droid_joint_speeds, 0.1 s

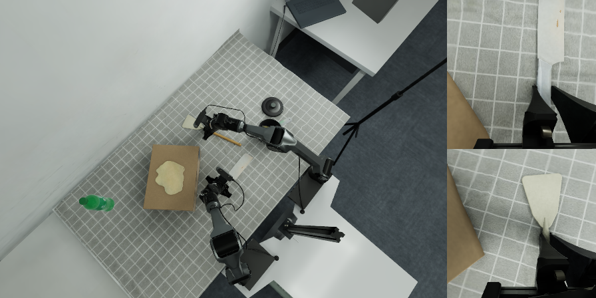R joints 18 147 -129 -2 52 5, 565 -101 17, 39 12 -91, 27 -96 -1, 12. L joints -26 112 -63 -35 38 87, 308 55 16, 2 -40 -91, -100 -5 0, 27. Camera 184 188 1273, 18 -20 -96, -74 -67 0

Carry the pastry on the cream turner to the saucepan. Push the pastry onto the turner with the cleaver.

[-0.01, -0.07, -0.21, 0.02, 0.28, -0.03, 1.00, 0.00, -0.20, -0.12, 0.23, 0.26, -0.30, 1.00]
